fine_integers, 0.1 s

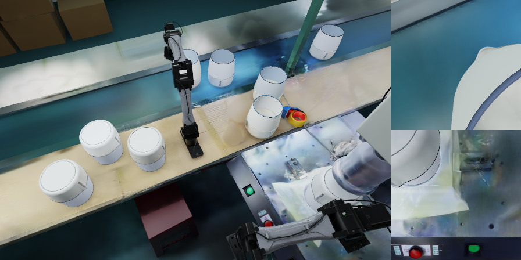R 270 -355 1021, 48 -1 -87, 0 -100 1, 92. L 75 779 930, 9 41 -91, 93 -35 -7, 7. Camera -232 -342 1816, 21 54 -82, 93 -38 -1
26964,-35494,102131,30330,16,7843,9200,7543,77851,93008,-23221,-15741,-4480,667

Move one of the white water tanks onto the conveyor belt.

26962,-35490,102137,30331,15,7846,9200,6836,79174,88926,-22882,-16344,-3806,0
